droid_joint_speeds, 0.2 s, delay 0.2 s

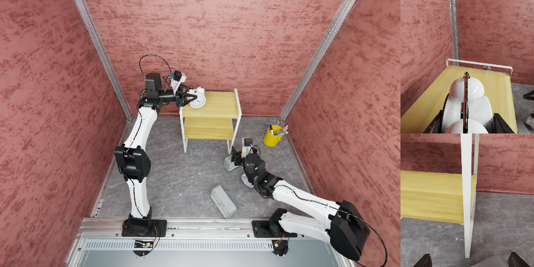R joints 41 62 32 14 33 8, 324 -150 212, 96 12 -24, 12 -99 2, 69. L joints -6 116 123 -17 68 9, 488 88 413, 25 -97 -7, -97 -25 0, 46. Camera -138 66 881, 64 -2 -77, 0 -100 2

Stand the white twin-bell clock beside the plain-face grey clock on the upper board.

[-0.50, -0.25, 0.20, -0.86, -0.82, -0.34, 0.15, 0.00, 0.03, 0.09, -0.07, 0.01, 0.02, 0.16]
